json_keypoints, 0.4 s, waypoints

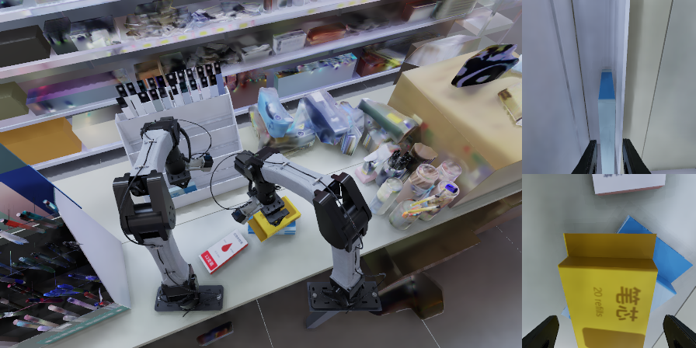R 235 -12 93, -10 -7 -99, 84 52 -12, 92. L 341 273 119, -2 1 -100, -94 -34 2, 24. Camera -154 2 886, 56 1 -83, -1 -100 -2
{"right": {"points": [247.6, -3.9, 212.5, 188.2, -41.0, 100.1, 282.7, 17.3, 86.6]}, "left": {"points": [343.2, 272.3, 239.0, 320.0, 265.9, 119.4, 361.2, 280.7, 118.7]}}

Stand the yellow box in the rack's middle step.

{"right": {"points": [242.5, -7.5, 194.3, 181.9, -45.4, 82.8, 275.9, 13.9, 68.0]}, "left": {"points": [343.2, 271.8, 252.3, 323.4, 266.0, 132.0, 365.7, 281.3, 132.7]}}
